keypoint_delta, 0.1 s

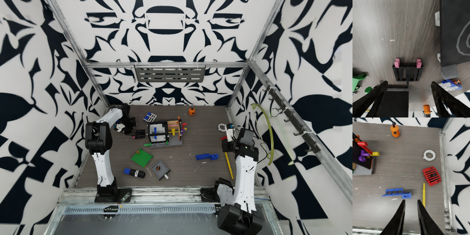R 299 681 370, -5 78 62, 100 -1 9, 24. L -309 829 550, 19 98 6, -14 -3 99, 90. Camera 891, 1 77 63, 100 -1 0

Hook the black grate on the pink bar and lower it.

R500500500495500499504500500 L504518501501497507502500498
